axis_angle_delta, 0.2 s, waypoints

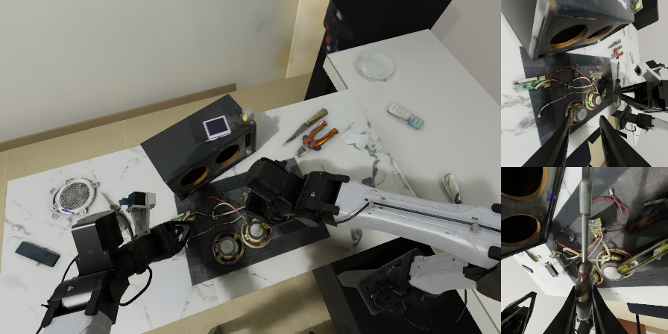R 305 -24 117, 27 39 -88, -60 -64 -47, 21. L 327 139 146, 27 -69 -67, -23 -72 65, 42. Camera 171 40 720, 37 -17 -91, -41 -91 0

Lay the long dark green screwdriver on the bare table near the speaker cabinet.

right position: 3.0 4.2 1.6; rotation: 0.49 -0.58 0.65 11.8; gripper: 0.1
left position: -1.6 -2.9 1.5; rotation: -0.80 -0.03 -0.61 9.4
